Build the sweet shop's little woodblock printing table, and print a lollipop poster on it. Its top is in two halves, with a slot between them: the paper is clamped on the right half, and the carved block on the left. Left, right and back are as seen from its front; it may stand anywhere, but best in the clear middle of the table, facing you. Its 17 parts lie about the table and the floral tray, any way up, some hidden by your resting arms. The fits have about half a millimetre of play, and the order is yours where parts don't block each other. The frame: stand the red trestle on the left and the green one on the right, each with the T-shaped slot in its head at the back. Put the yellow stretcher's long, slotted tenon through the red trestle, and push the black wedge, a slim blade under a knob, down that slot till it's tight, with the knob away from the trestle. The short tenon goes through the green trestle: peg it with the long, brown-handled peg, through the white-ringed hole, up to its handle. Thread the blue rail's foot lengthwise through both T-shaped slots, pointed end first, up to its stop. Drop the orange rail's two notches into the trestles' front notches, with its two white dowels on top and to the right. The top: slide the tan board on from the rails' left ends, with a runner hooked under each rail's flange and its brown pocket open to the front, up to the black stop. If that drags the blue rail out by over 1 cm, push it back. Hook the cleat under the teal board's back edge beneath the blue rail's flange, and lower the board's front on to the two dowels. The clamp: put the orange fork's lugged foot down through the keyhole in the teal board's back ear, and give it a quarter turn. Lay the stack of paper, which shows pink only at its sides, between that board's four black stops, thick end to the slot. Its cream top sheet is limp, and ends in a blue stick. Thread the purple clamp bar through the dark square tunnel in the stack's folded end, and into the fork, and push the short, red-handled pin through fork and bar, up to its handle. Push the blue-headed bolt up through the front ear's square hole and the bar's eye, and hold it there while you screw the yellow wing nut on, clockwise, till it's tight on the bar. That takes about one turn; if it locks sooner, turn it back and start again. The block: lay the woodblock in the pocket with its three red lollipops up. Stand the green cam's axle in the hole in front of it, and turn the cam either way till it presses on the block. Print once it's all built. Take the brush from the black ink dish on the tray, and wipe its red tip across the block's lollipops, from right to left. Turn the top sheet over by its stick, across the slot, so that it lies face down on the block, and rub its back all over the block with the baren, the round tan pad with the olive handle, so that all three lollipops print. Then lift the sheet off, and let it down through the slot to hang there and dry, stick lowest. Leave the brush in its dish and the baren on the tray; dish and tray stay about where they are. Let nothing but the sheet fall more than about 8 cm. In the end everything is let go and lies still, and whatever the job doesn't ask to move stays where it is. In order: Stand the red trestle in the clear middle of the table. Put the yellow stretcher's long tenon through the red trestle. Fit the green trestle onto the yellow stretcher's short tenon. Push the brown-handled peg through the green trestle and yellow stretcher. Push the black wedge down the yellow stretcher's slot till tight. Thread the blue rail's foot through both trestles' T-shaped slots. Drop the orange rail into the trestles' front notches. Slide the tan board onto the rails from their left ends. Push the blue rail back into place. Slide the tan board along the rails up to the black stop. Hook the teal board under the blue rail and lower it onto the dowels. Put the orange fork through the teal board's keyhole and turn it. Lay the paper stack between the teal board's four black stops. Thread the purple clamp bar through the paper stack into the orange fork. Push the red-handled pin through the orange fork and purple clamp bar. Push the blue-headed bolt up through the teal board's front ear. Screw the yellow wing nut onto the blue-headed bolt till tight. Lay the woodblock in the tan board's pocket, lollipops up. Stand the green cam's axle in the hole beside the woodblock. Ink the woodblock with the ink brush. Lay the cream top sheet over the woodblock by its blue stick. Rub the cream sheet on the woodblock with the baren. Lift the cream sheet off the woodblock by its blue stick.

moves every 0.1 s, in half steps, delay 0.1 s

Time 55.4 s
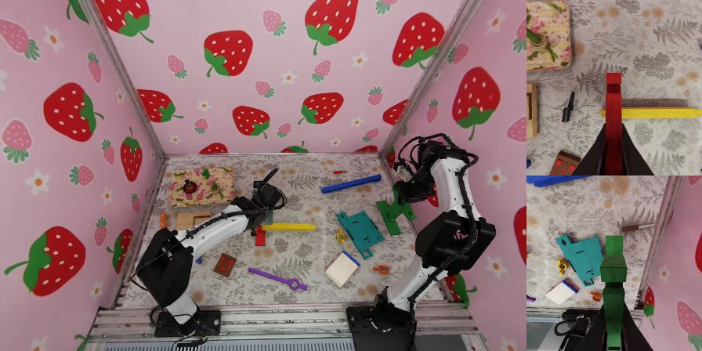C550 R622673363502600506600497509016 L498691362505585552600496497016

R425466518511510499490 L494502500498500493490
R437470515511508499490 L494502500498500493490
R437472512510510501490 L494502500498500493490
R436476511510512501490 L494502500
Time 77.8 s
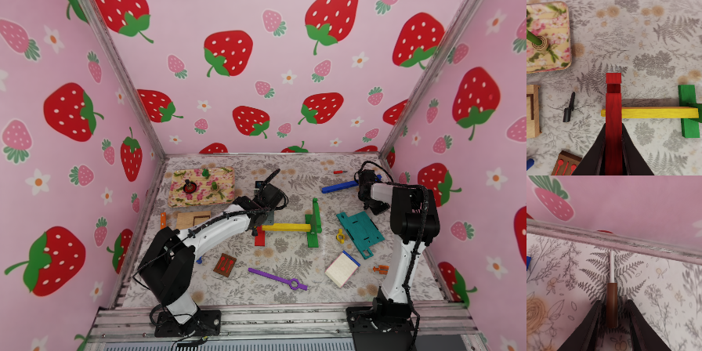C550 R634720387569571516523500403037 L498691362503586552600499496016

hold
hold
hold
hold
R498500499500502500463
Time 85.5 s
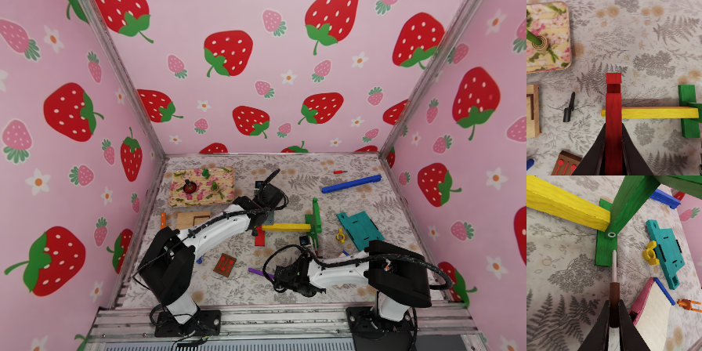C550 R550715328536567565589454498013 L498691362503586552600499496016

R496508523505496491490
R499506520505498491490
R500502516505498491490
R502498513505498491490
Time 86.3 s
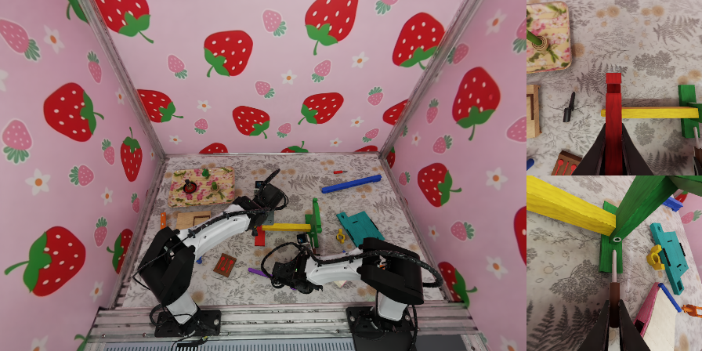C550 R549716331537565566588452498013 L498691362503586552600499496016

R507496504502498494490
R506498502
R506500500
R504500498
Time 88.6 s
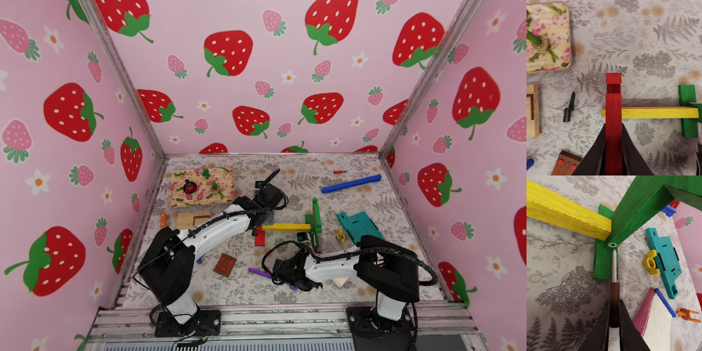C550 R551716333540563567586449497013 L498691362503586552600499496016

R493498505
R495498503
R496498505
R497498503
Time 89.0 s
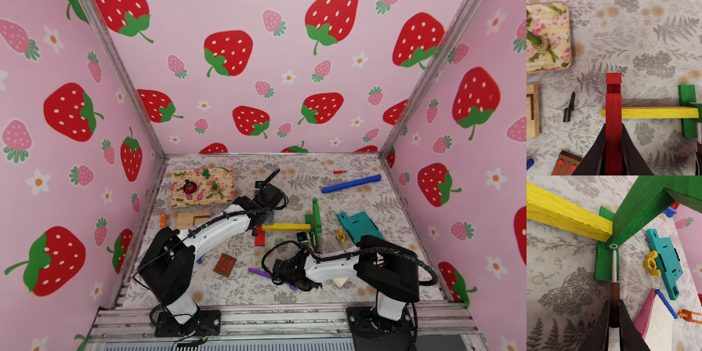C550 R550716334539562568586450497013 L498691362503586552600499496016

hold
hold
hold
R499496502
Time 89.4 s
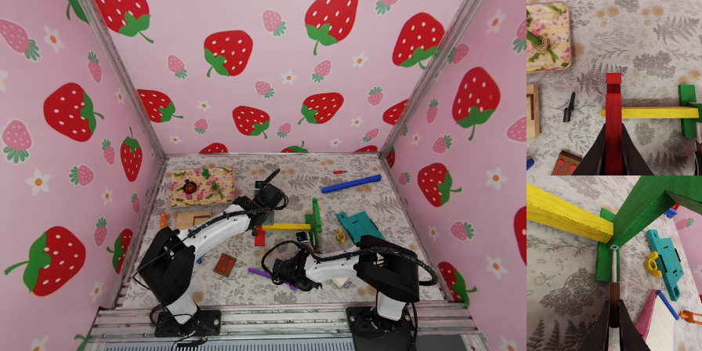C550 R550716334538562568586450497013 L498691362503586552600499496016

R497496503504500501490
R497496503
R497496503
hold
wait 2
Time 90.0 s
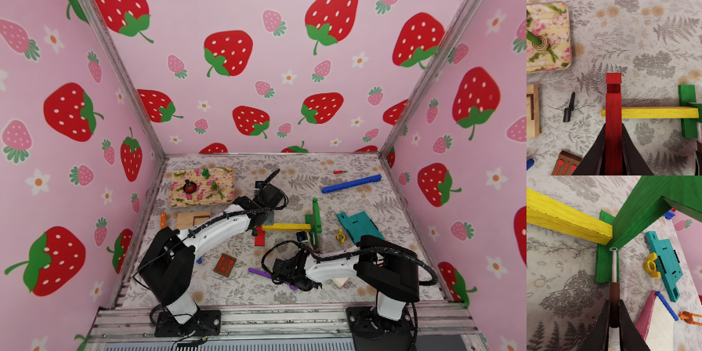C550 R550716334538561569586450497013 L498691362503586552600499496016

R499498504
R498498512
R498500514
R497498519
R497498519497498500490
R499498520
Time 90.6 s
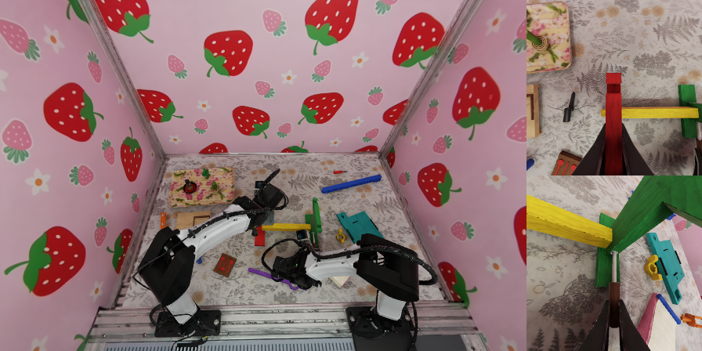C550 R550716336538561569587451496013 L498691362503586552600499496016

R499498520
R499498520
R498498514
R498498509
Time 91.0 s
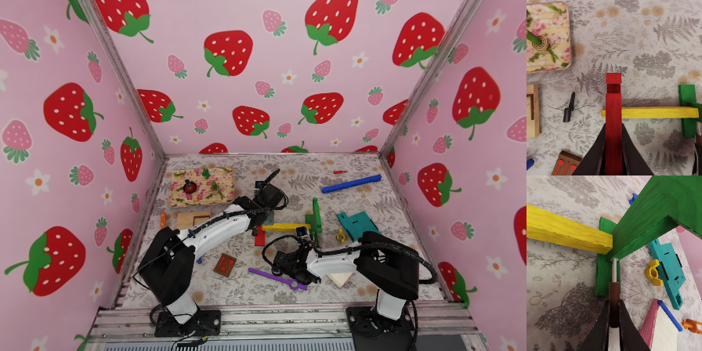C550 R550716339538561569587450496013 L498691362503586552600499496016

R497498503
hold
hold
hold
hold
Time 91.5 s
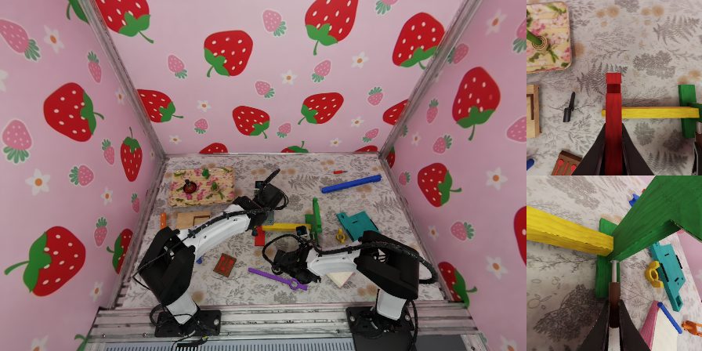C550 R550716340538561569586450497013 L498691362503586552600499496016

hold
hold
hold
hold
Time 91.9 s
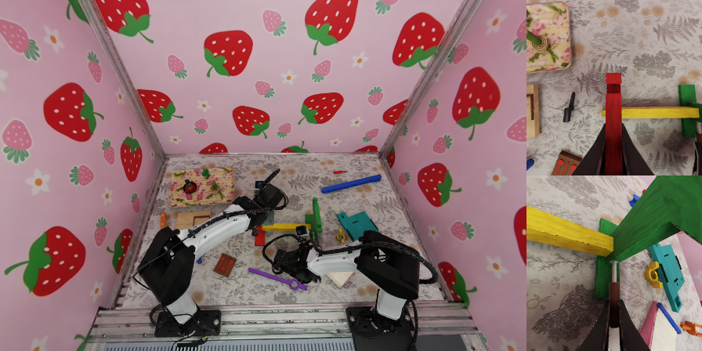C550 R550715340538562569586450497013 L498691362503586552600499496016

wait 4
R499500507
R500500516
R499500523
R499502526
R499502526
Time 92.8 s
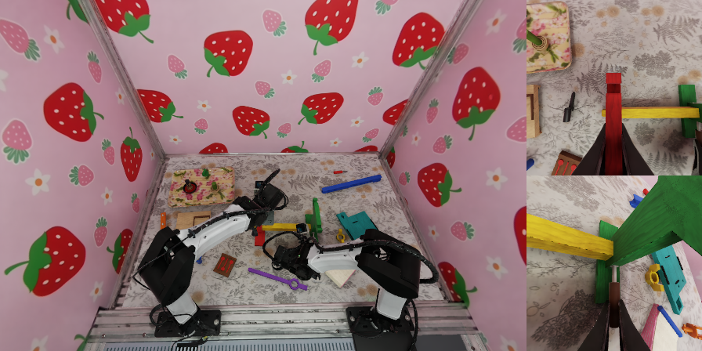C550 R551715342538563568587451497013 L498691362503586552600499496016

R501502524
R500502521
R500502521
R499502523
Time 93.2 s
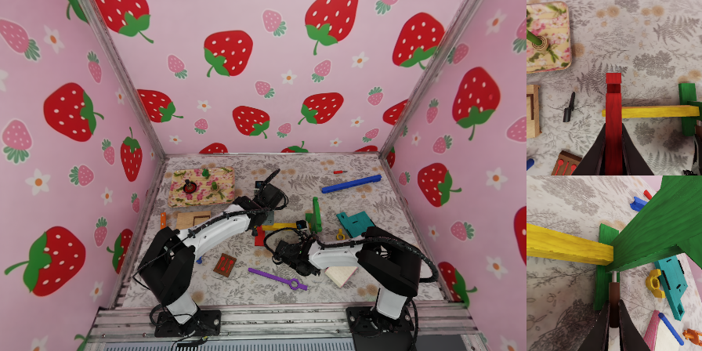C550 R551715345538563568587450498013 L498691362503586552600499496016

R501502524
R500502521
R499502517
R498502514 L503502497
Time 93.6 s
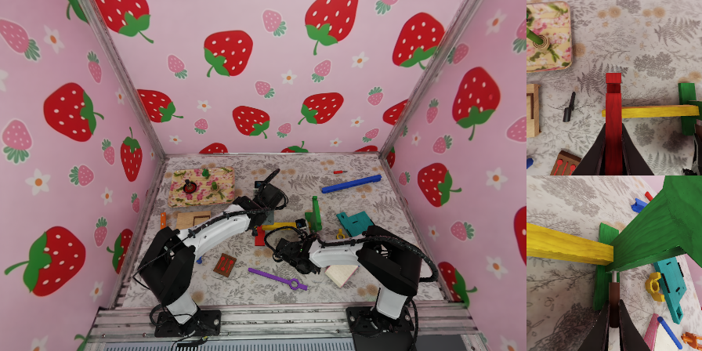C550 R551715346538563568586449499013 L498691362503585552600499497016

R498502514 L503502497
R498502514
R498502514
R500502513
R498502512
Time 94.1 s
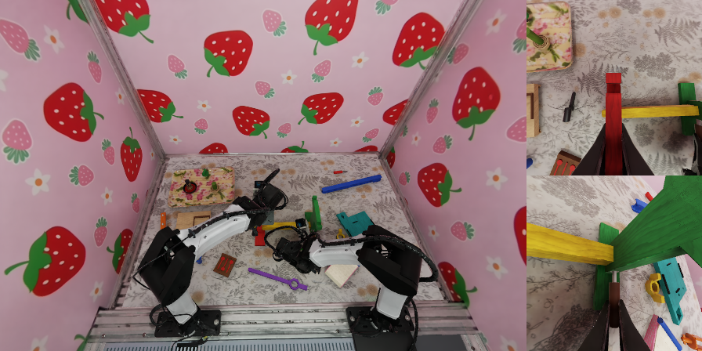C550 R551715346538563568586449500013 L498691362502585552600498498016

R498502509 L500502497
R499502507 L500502497
R500502506 L501502496
R499502504 L501502496
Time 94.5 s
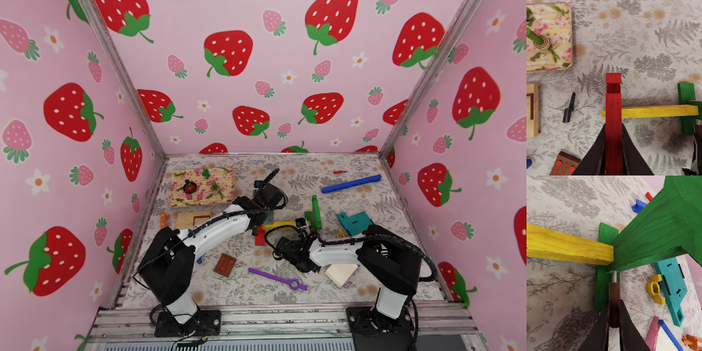C550 R551715347538563568586449499013 L498691362503585553600498498016

R499502504 L501502496
R499502504 L501502496
R499502504 L501502496
R499500504 L501502496
L501502496
L501504496
L501502496
L501502496
L501502496
L501502496
R497500500 L498502499499502502490
R495500496502502501490 L496500502500498500490
R495500496 L496500502500498500516
R495500496 L496500502500500500516
R497500495 L499498502500498500514
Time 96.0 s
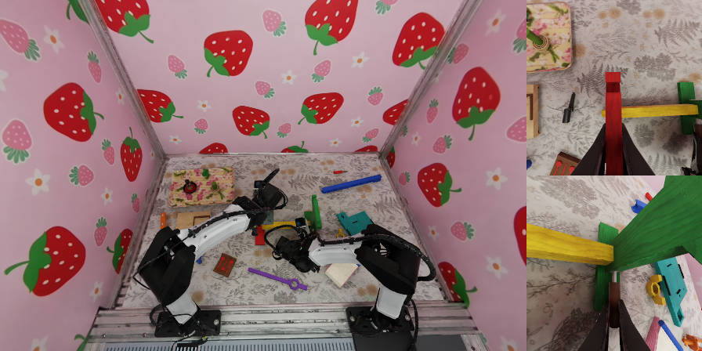C550 R551716347538563568586449498013 L498694360503587548600499495031

R498500493 L500474516508492496500
R498500493 L505456525516490493500
R498500493 L504454529519488493500
R500500494 L504454529519488493500
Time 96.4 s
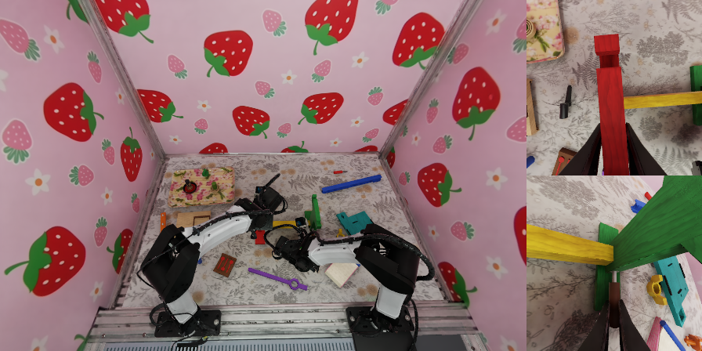C550 R551716347538563568587450497013 L497697359502589545600501493031

R501500496 L504456527518490491500
R501500496 L503462521515492492500
R501500496 L502472513509494495500
R501500496 L502482507505498497500
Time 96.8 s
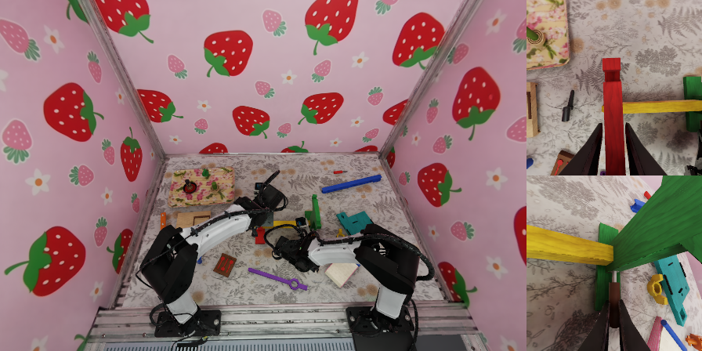C550 R551716347538563568587451496013 L498692362502586551600499497031

L502492504
hold
L500504497
L500504497
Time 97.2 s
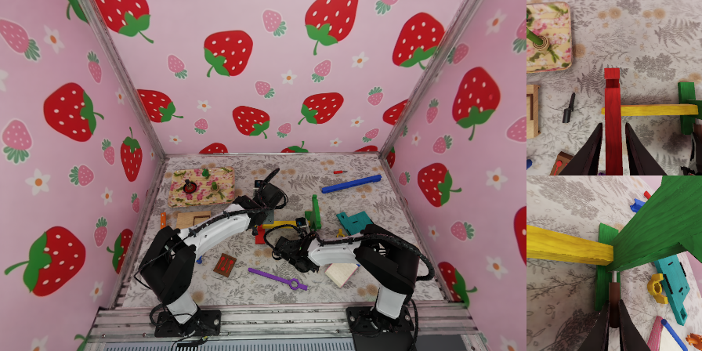C550 R550716347538563568587451496013 L498691362503585552600498498031

L500504497
L500504497
L500504497
L500504497
L500504497
L500504497
L500504497
L500480482
L501456467
L520434473498506496500
L546418486498512493500
L574420508495518491469
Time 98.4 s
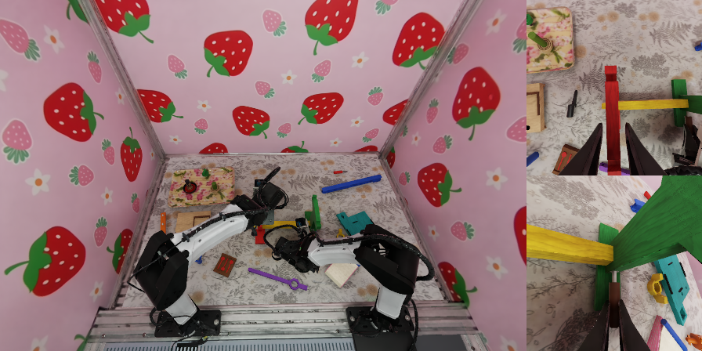C550 R550716347538563568587451497013 L501682360507584554600496495031

L591434516491524489469
L594470516484528494489
L589500509480530499500
L580510502482530500500
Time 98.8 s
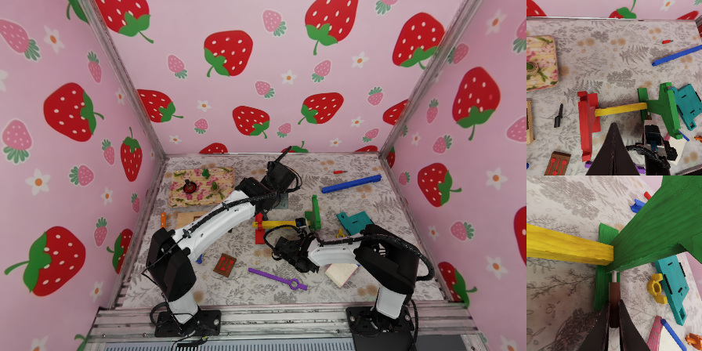C550 R550716347538563568587450497013 L515668366520582553598486484000

L584514503483530499500
L591516504484532497500
L591520506485530496500
L591536504484532497500
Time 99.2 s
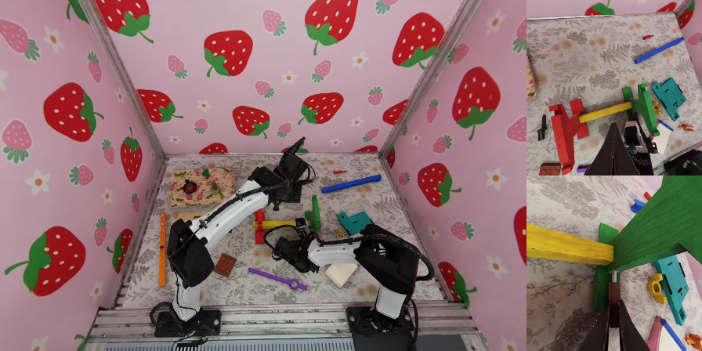C550 R550716347538563568587450497013 L528666369531583547594481472000

L589548499483532499500
L585550498483530499500
L565548494484524500500
L550548490486520501500
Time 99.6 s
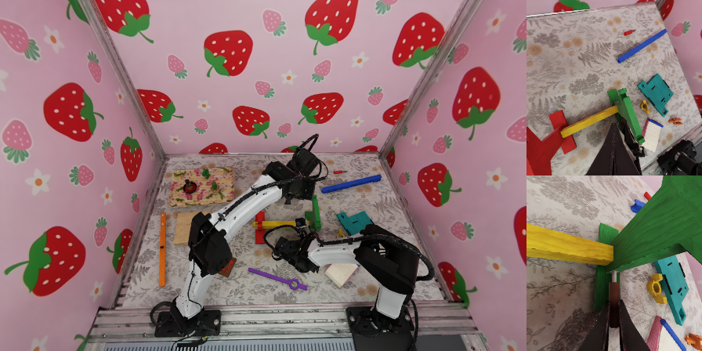C550 R550716347538563568587450497013 L540669371539584538589477461000

L542548491487518502500
L542546494489516501500
L540548492490516502500
L536548491490514502500
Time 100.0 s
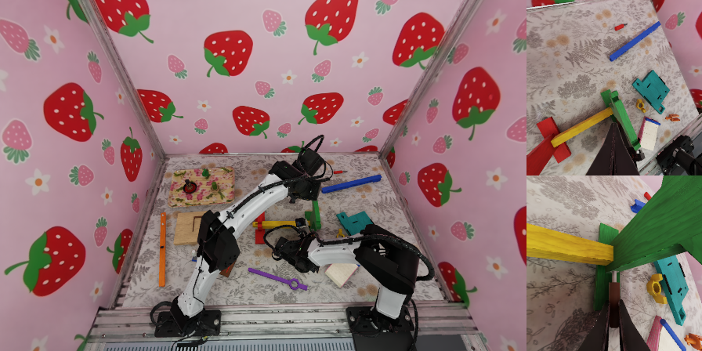C550 R550716347538562568587450497013 L544672371542584534586475456000

L532544493490512502500
L529540493492510501500
L528540495492510501500
L528540495492510504500
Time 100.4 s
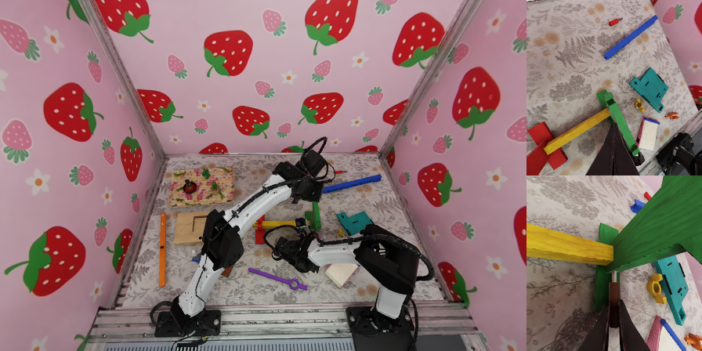C550 R550716347538562568587450497013 L547674371543585531585474454000

L528540495493510502500
L524538494492508504500
L516536490492506504500
L514534493493504505500
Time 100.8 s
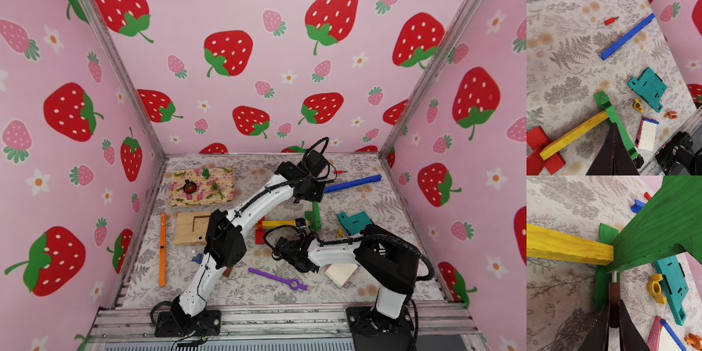C550 R550716347538562568587450497013 L549675371544584530583473452000

L512534492493504505500
L512534492493504505500
L511534493493504505500
L508532494495504503500
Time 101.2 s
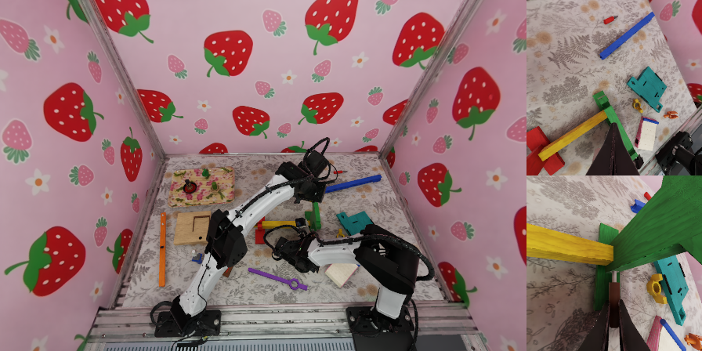C550 R550716347538562568587450497013 L550677371544585529583473452000

L504520495
L503506497
hold
hold
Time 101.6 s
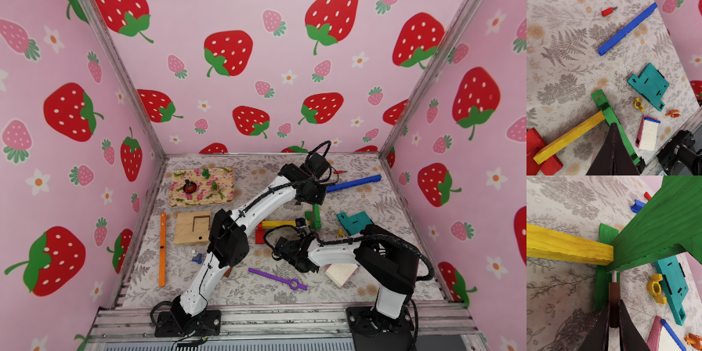C550 R550716347538562568587450497013 L550679370544586527583473451000

hold
hold
hold
hold
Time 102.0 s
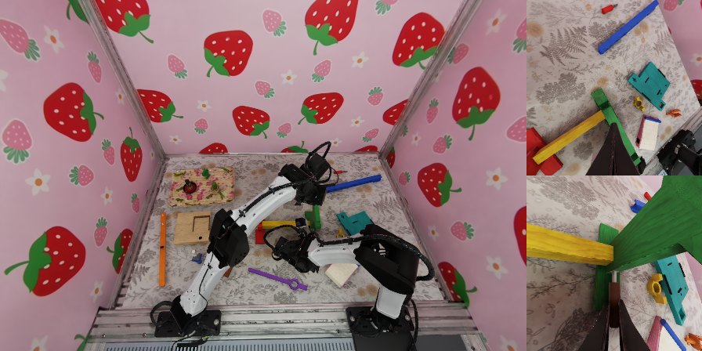C550 R550716347538562568587450497013 L550680370543586526583473451000

L502496501
L502496501
L499496502
L499496502
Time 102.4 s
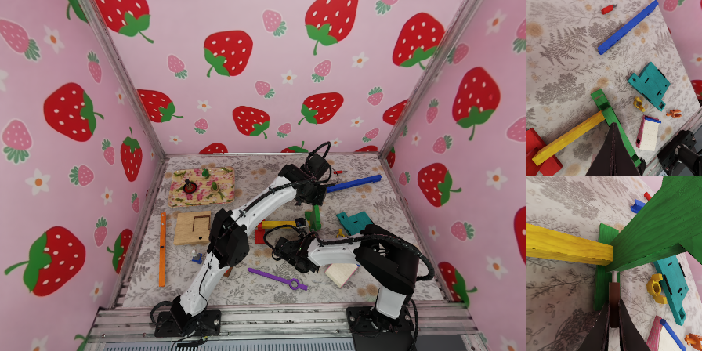C550 R550716347538562568587450497013 L551680370543586526583473451000

L499496502
L500508500
L500520500
L497528497499500502500
L496516499499500502500
L500500500
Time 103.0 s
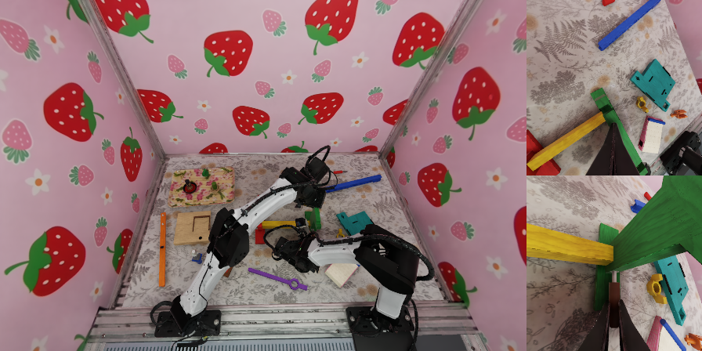C550 R550716347538562568587450497013 L550684370542587525583474451000

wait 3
L495506496
L495510493496500505500
L494516492495500506500
L493520489492500506500
R500498506 L490524487491500508500
R501494508502502501490 L490528484491502508500
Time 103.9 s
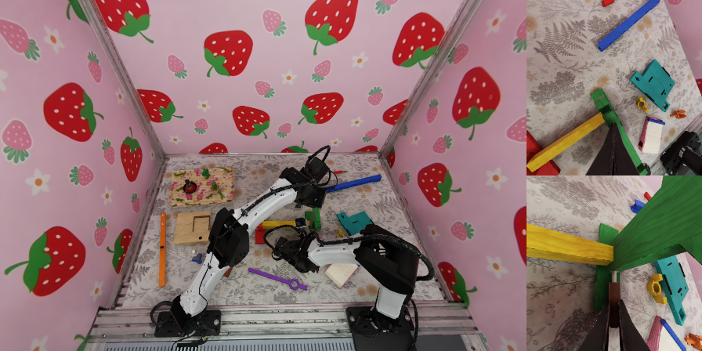C550 R550716347538562568587450497013 L550684370542587525583473451000

R501494511 L490528487491502508500
R500494513504500501490 L490528487491502508500
R499494517 L490528487491500508500
R499494520506500502490 L490528487491500508500
R498494521 L490528487491500508500
R496494520 L490528487491500508500
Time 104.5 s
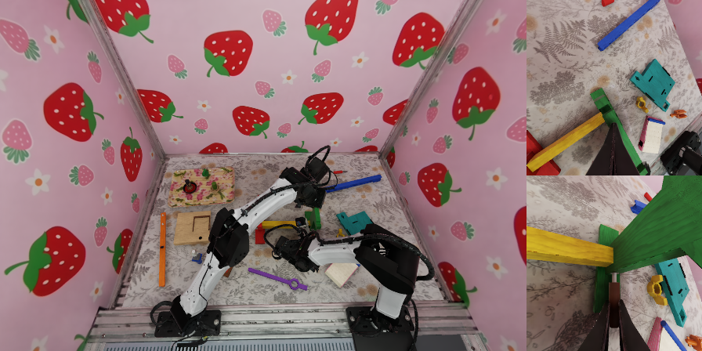C550 R550716348538563568587451497013 L551684370543587525583474451000

R495492519 L490528487491500508500
R495492519 L492526488492500506500
R495490519 L492526488492500506500
R496488520 L492524488492500506500
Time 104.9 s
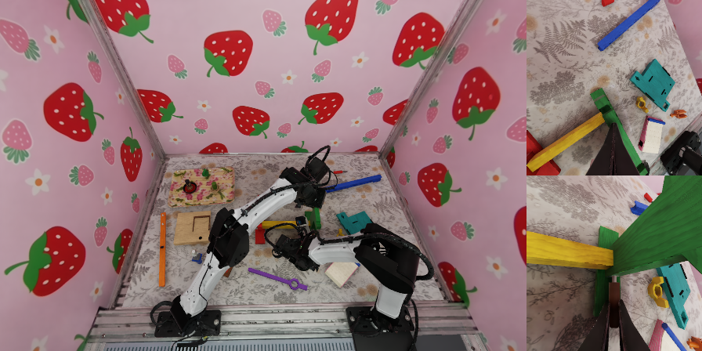C550 R550716349538562568587451496013 L551684370543587525583473451000

R499490520 L492524488492500506500
R499490520 L492524488492500506500
R499492520 L492524488492500506500
R499494517 L492524488492500506500
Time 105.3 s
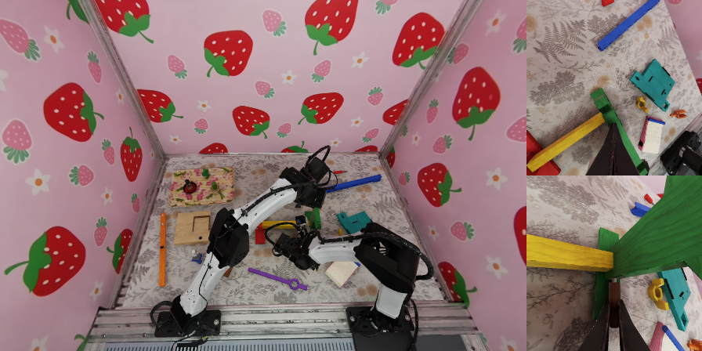C550 R551716350538562568587451497013 L551684370543587525583473451000

R496494515 L492524488492500506500
R494494513 L493524489492500506500
R494492513 L493524489492500506500
R495490512 L492524488492500506500
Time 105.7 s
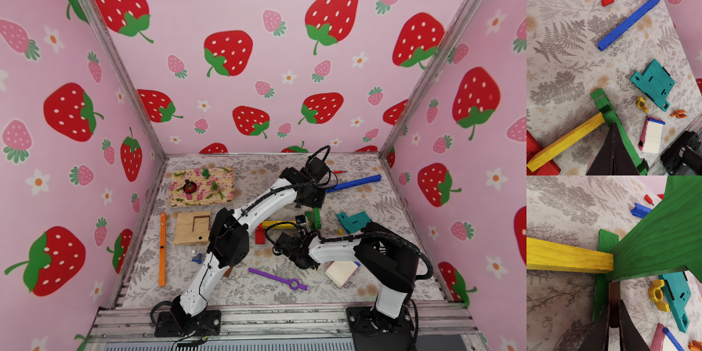C550 R550716350538562569587451496013 L551684370543587525583473451000

R495490512 L492524488492500506500
R495490512 L492524488492500506500
R495490512 L492524488492500506500
R495490512 L492524488492500506500
R495490512 L492524488492500506500
R495492512 L492524488494500508500
R495492509 L492524488492500506500
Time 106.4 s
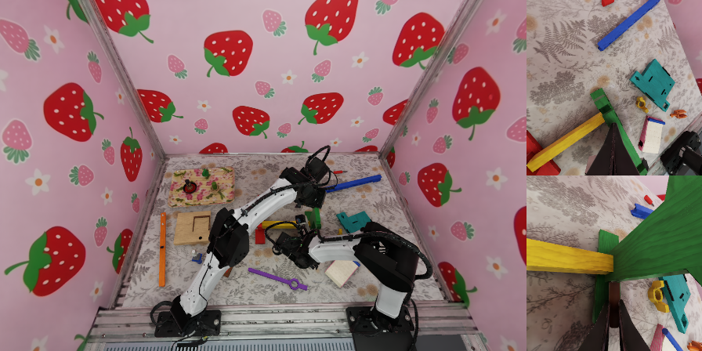C550 R551716351538562569587450497013 L551684370543587525583473451000

R495492506 L492524488492500506500
R495492506 L492524488492500506500
R495492506 L492524488492500506500
R495492506 L492524488492500506500
R495492506 L492524488492500506500
R495492506 L492524488492500506500
R495494506 L493524489494500508500
R495494506 L492524488492500506500
R495494506 L492524488492500506500
R495494506 L492524488492500506500
R496494505 L493524489492500506500
R496494505 L492524488492500506500
R496498502502500501490 L492524488492500506500
R497502497500498500490 L493524489492500506500
R497500497500498500514 L492524488492500506500
R498500499500498500509 L492524488492500506500
R500502497500498500507 L492524488492500506500
